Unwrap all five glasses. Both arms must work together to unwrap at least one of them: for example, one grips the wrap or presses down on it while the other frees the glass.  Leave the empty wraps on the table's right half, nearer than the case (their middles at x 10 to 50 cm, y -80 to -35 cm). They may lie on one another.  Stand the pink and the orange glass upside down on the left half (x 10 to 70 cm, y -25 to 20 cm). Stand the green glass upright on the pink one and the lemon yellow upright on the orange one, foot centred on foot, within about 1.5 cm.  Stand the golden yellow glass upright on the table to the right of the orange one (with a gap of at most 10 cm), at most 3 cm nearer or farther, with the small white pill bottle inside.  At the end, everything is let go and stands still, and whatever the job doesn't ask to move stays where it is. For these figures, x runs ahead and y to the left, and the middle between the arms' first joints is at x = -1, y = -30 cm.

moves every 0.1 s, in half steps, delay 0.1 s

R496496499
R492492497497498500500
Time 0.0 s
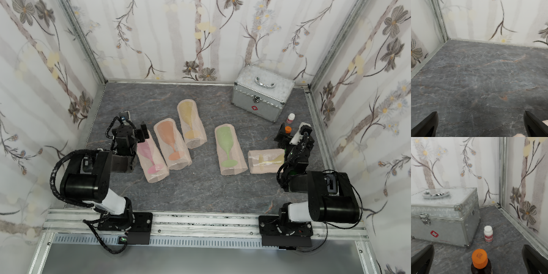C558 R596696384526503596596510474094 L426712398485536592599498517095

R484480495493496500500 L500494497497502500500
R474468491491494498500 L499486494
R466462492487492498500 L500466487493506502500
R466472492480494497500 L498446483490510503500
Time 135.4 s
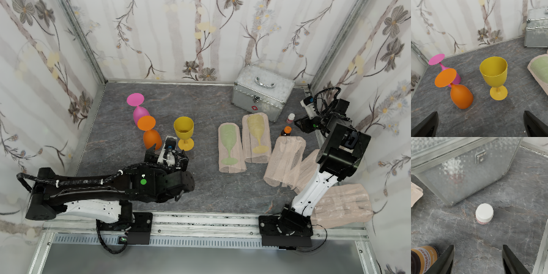C558 R614719410468571563589499546050 L474677348504535594597523487094

R503494512510498510500
R500492510510496510500
R500490507510496507500
R501492506510496507500
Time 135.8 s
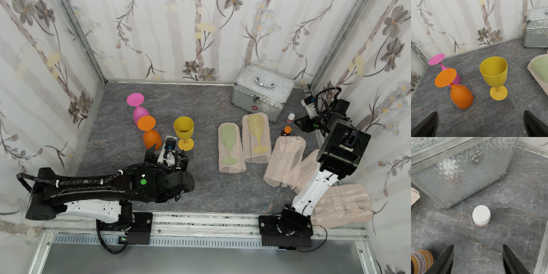C558 R615720411467570564589500545050 L474677348504535594597523487094

R501492506510496507500
R501492506510496507500
R499494504507496508500
R499498502504498505500
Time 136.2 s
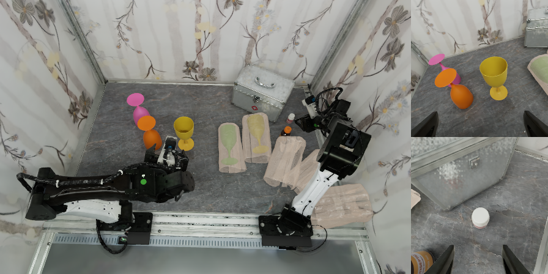C558 R615719412466567566589501546050 L474677348504535594597523487094

hold
hold
hold
hold
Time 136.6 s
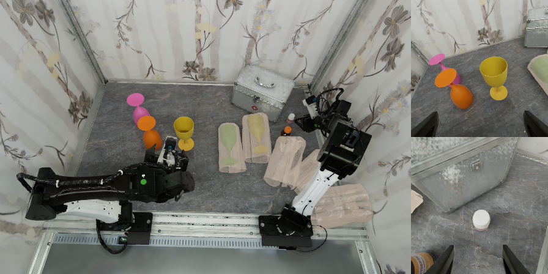C558 R615719412464566566588502547050 L474677348504535594597523487094

hold
R498506506
R496512515
R491526531
R485538546
R480542550
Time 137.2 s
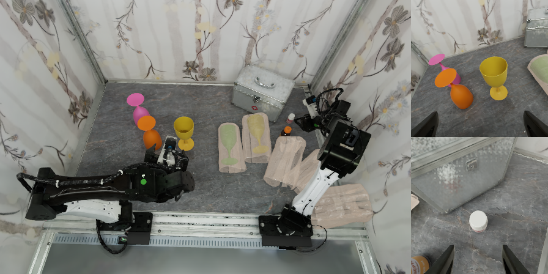C558 R616721414464565567589503546050 L474677348504535594597523487094

R476542552
R482532544
R488524539502502494500
R494516528502502494500
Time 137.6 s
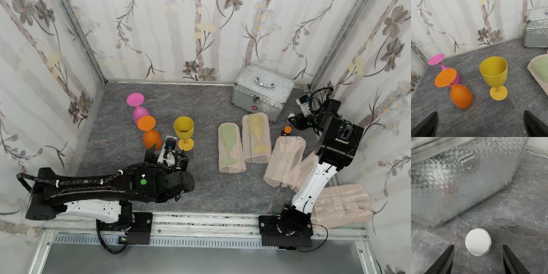C558 R612727420462565565588504547050 L474677348504535594597523487094

R494510521500502493500
R496506515499502494500
R497504510
R497506508
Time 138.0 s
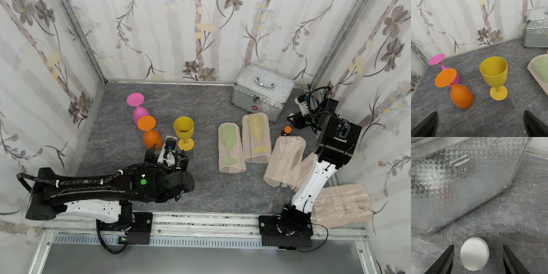C558 R611729423463565566588503547050 L474677348504535594597523487094

R496506505
R496508505
R496506505
R498504503500500497467
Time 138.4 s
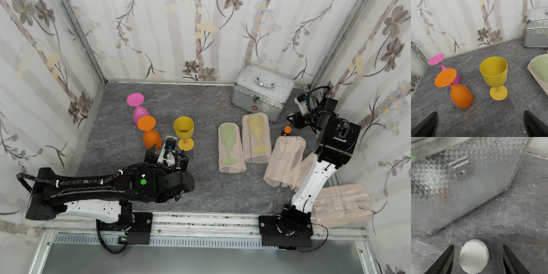C558 R611729424464566566589503546050 L474677348504535594597523487094

R502502501501502498467
R502500501501500498483
R500500500500500500489
R500500497500500500488
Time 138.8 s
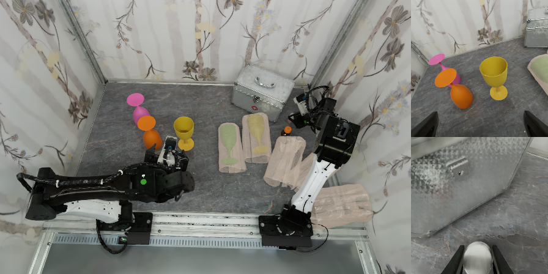C558 R611729424465566566589501546029 L474677348504535594597523487094

R498500499500500500488
R500498497
R499496494
R505476484
R512454471
R518424456
R523394443
R525394447
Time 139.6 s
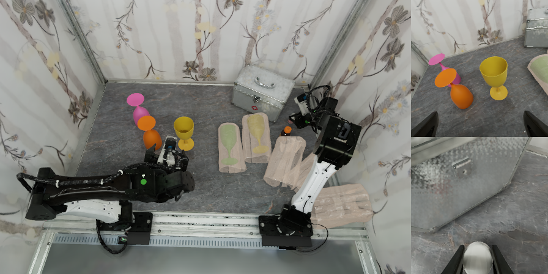C558 R612726422465567565589502545029 L474677348504535594597523487094

R516412452
R500448467500494503490
R493468480499494504490
R492468487502494504490
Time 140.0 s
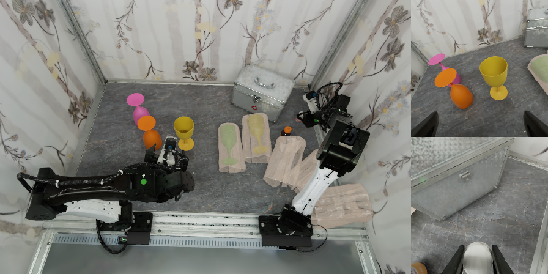C558 R616717416466567566590502544029 L474677348504535594597523487094

R496466492506496502490
R499464494507496500490
R499464494507496500490
R501466496507496500490
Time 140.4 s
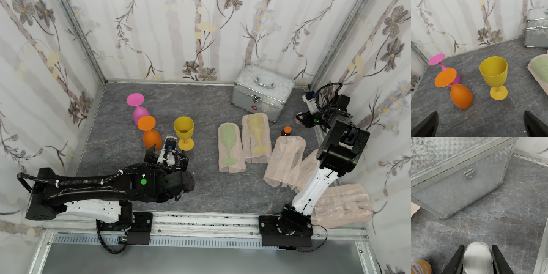C558 R615717416465568565589503545029 L474677348504535594597523487094

R501472498506498499490
R500484500
R498496499
hold
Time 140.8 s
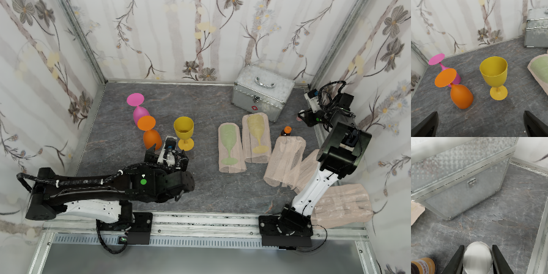C558 R615712415464566566589501546029 L474677348504535594597523487094

R500504500
R500504500
R500504500
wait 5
R486496495500498497490
R472488487499494494490
R451474475498490489490
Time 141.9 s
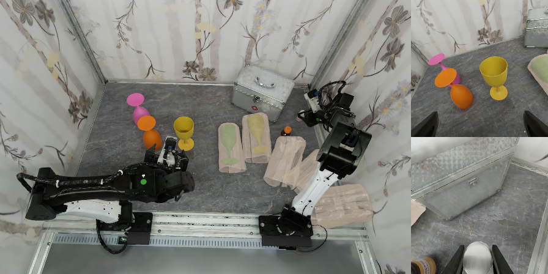C558 R615712415464566566589502546029 L474677348504535594597523487094

R432466464496486485490
R428468463495486484490
R429474461495486484490
R433484456492488484490
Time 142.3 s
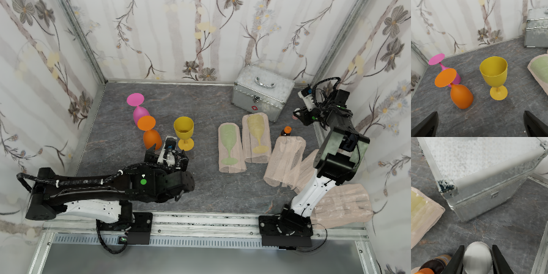C558 R606704412464567565585495553029 L474677348504535594597523487094

R429486454490488483490
R447494465491492486490
R445496471491494488490
R439500474490496490490
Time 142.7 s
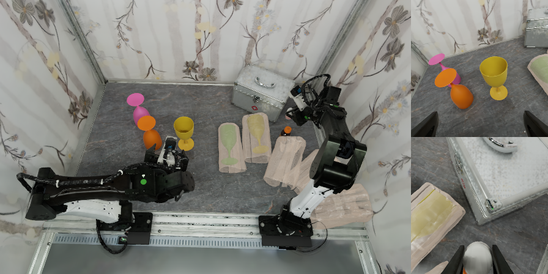C558 R595698407464569562580489559029 L474677348504535594597523487094

R429504471486496492490
R420498477488498493490
R422498481488502496490
R420502482488504496490
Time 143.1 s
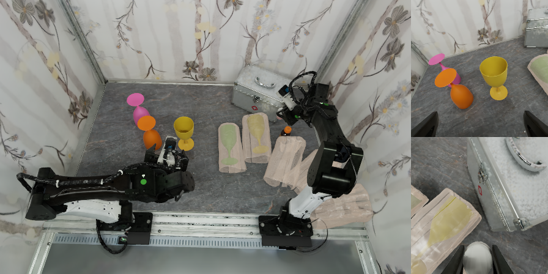C558 R584696405463572559576487563029 L474677348504535594597523487094

R445510483488506499490
R446510485488506499490
R442506487490508497490
R432502486490506497490
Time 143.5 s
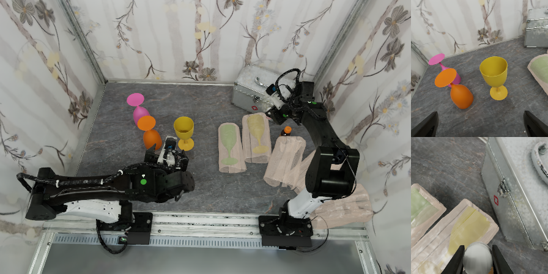C558 R571694403462574556574488566029 L474677348504535594597523487094

R420494487492504497490
R424490490492506497490
R425482496495508496490
R449482501497508498490
